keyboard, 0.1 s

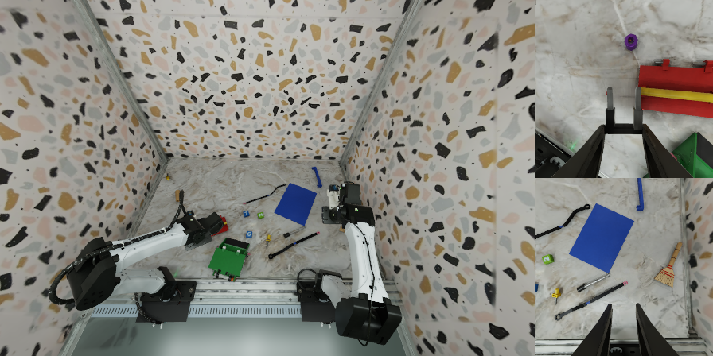R 275 678 378, -1 88 48, 100 0 2, 30. L -278 804 321, -31 89 33, 87 13 47, 47. Camera 872, 3 76 64, 100 -4 0

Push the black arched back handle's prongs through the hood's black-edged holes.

L> d5 r4 e4 j1 x45
